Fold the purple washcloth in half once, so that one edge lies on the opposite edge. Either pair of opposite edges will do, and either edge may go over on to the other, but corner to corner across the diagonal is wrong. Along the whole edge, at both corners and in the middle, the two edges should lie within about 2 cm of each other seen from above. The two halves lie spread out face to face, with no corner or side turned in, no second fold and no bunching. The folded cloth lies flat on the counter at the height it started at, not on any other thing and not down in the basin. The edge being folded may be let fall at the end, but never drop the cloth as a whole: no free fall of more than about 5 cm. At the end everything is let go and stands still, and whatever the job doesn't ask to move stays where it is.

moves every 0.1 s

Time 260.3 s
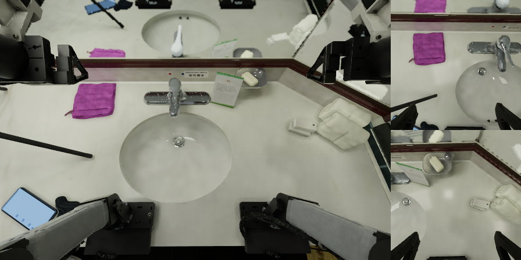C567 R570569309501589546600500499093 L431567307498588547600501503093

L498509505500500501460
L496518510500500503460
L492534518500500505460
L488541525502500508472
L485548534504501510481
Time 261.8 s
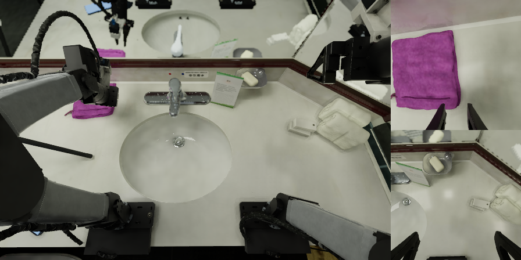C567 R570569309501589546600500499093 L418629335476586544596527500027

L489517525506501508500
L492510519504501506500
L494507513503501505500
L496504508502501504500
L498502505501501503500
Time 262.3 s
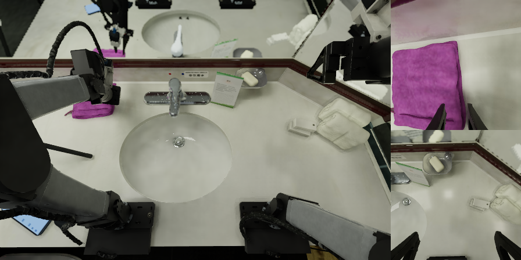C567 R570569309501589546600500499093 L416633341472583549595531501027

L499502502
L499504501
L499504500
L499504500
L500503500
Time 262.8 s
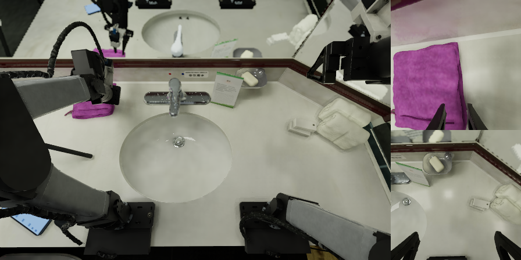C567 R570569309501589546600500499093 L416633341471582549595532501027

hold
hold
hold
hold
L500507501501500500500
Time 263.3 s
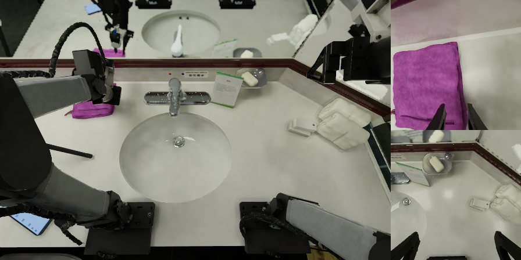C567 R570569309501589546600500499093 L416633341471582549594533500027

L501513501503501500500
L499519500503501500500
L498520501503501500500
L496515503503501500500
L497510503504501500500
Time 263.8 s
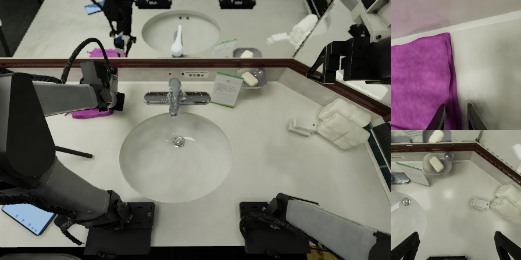C567 R570569309501589546600500499093 L416641340471582550594534499027

L497506501503501499500
L497505499
L497504499502500499472
L498503498501500498472
L499505497499500498489
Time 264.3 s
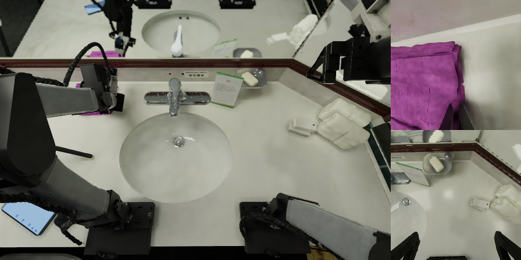C567 R570569309501589546600500499093 L415642341469579553593536501008

L501505496499500497492
L501505496499500497492
L501505496499500497492
L501504496
L501504496
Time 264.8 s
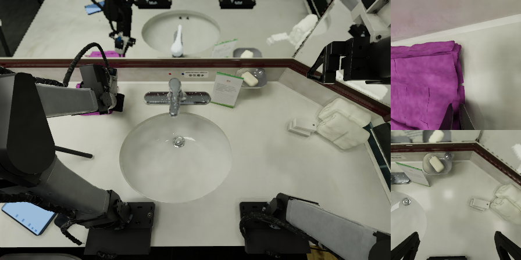C567 R570569309501589546600500499093 L415642341470579553594535501008

L501504497
L501504497
L501503497
L501503497
L501503497
L501503497
L501503497
L501503497
L501503497
L501503497
L501503497
L500503497
L500502497
L500503497
L500502498
L500502498
L500502498
L500502498
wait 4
L499492499498500497492
L498482498497499494492
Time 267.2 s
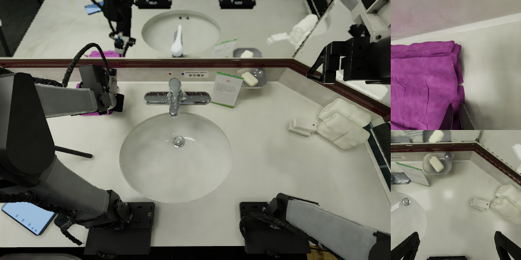C567 R570569309501589546600500499093 L415642341472581552595532500008

L496467497496499489492
L493452496497498486492
L488438499499497483492
L484425506503497482492
L478420511505498482492
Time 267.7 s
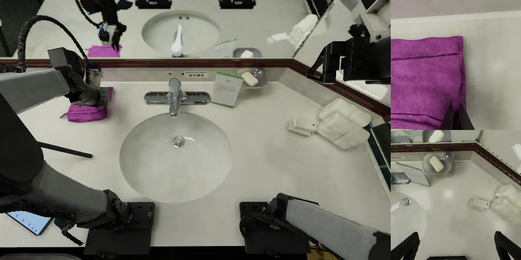C567 R570569309501589546600500499093 L410632335489592539599511503008

L475422508505499482492
L467439503504500482492
L462459499503501482492
L460489498501502481492
L461504501501503481492
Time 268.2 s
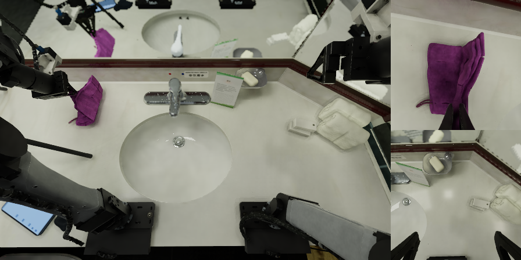C567 R570569309501589546600500499093 L393620333511593534598483514008

L465509506503504484492
L467507511506505486492
L469502512508505491492
L469499513509505496492
L470497512509505501492
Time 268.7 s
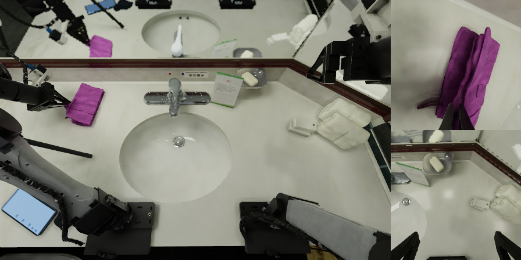C567 R570569309501589546600500499093 L381631331532590530591462517008

L471496513510505504492
L474493514510504506492
L475492514509504507492
L479489515509504509492
L481488515508504509492
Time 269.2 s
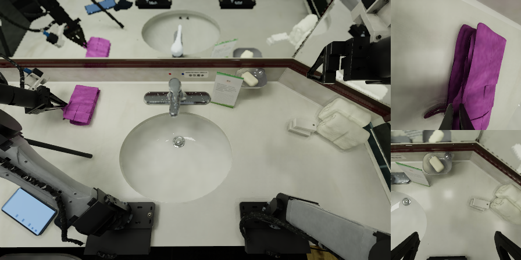C567 R570569309501589546600500499093 L377634330535588531590459516008

L483488514508503509492
L484488514508503509492
L484488514508503509492
L484488514508503509492
L484488513507502509492
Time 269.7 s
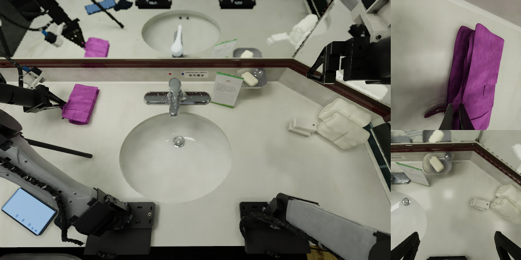C567 R570569309501589546600500499093 L375633332533588533591461513008

L488491510506501507492
L493494505503501504492
L497495502
L499496500
L500497500
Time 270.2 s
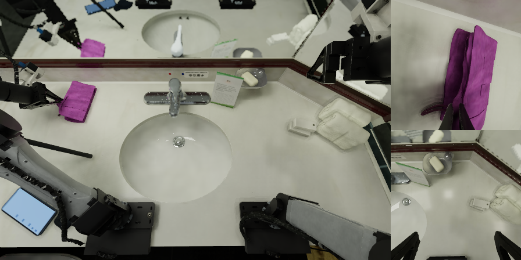C567 R570569309501589546600500499093 L373632334530588536593465510008

L501498499
L501498499
L501498499
L501498500
L501497500
L501498500
L501498500
L501498500
L500498500
L500498500
L500498500
hold
L500499500500499500514
L500498500500499500514
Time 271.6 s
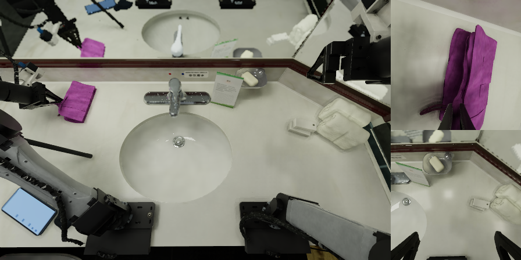C567 R570569309501589546600500499093 L373632334530588536593465510015

L500499500500499500511
hold
hold
hold
L496496500501500502500
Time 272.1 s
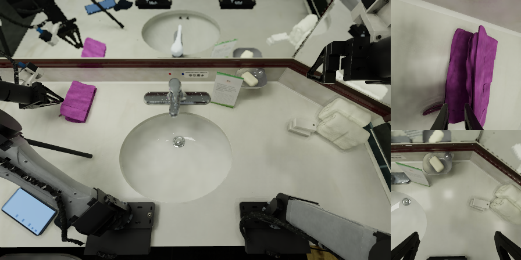C567 R570569309501589546600500499093 L373632334530589536593465511021

L493494500501501503500
L490486499502501505500
L488478497502501508500
L496464492503502512540
L505452489504503516540
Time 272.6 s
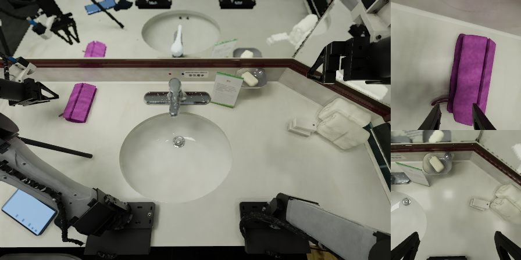C567 R570569309501589546600500499093 L370624333522590538595472511049

L519449485505504518540
L528454485504505520533
L530470488503505518524
L528481493502504516508
L516494497501503511500
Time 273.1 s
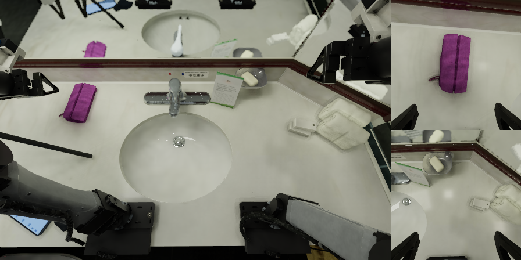C567 R570569309501589546600500499093 L383604325504590543600493505092

L508500500501501508500
L500505503500500505500
L499508503
L499507505
L500507504
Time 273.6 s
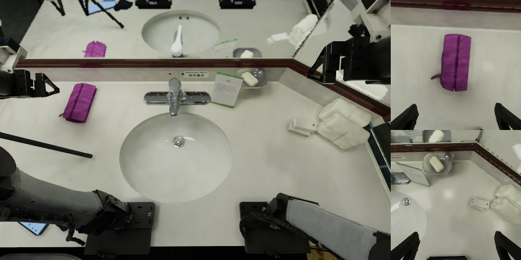C567 R570569309501589546600500499093 L383603324499590543600498505092

L500507504
L501507504
L501506504
L500504503
L499504501
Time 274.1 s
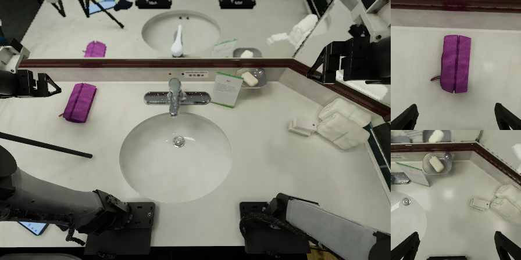C567 R570569309501589546600500499093 L384604325499590544600499504092

L499504500
L500504500
L500503500
L500503500
L500502500
L500502500
L500503500
L500502500
hold
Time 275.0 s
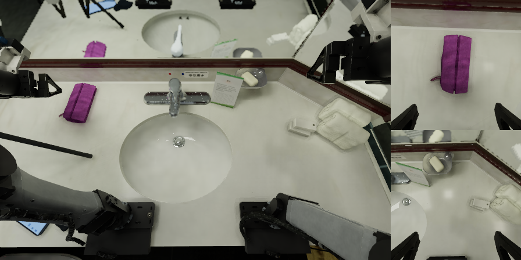C567 R570569309501589546600500499093 L384605325499590543600499504092

hold
hold
hold
hold
hold
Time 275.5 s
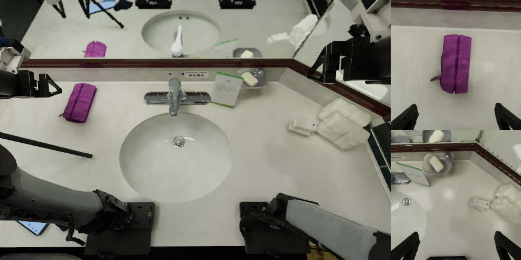C567 R570569309501589546600500499093 L384605325499590543600499504092

hold
hold
hold
hold
hold
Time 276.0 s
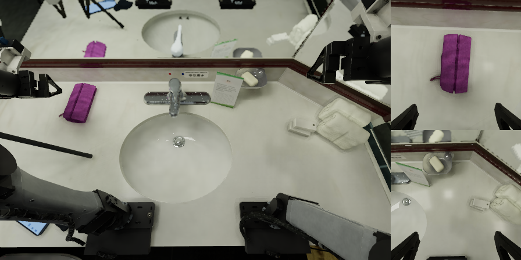C567 R570569309501589546600500499093 L384605325499590543600499504092

hold
hold
hold
hold
hold
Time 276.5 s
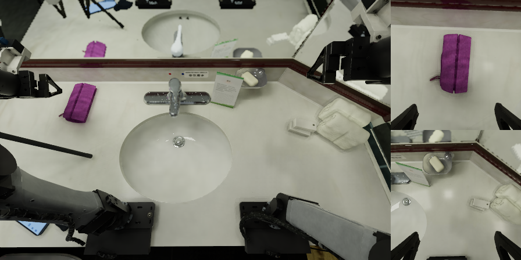C567 R570569309501589546600500499093 L384605325499590543600499504092

done
